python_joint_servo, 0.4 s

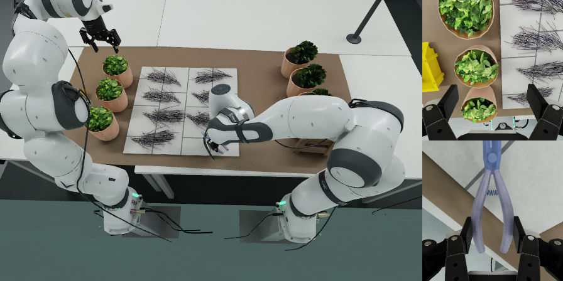R joints 30 -8 24 -141 12 127 1, 222 -44 67, -17 -1 -98, 71 -69 -11, 49. L joints -11 -1 11 -96 0 93 7, 541 461 310, -6 0 -100, -5 -100 1, 87. Camera -239 -29 1036, 45 2 -89, 5 -100 0
right.servo_j([0.516, -0.139, 0.426, -2.467, 0.212, 2.213, 0.011])
right.gripper.move(0.049)
left.servo_j([-0.200, -0.026, 0.184, -1.683, -0.001, 1.620, 0.124])
left.gripper.move(0.087)

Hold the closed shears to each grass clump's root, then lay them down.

right.servo_j([0.514, 0.059, 0.425, -2.176, 0.330, 2.012, 0.159])
right.gripper.move(0.008)
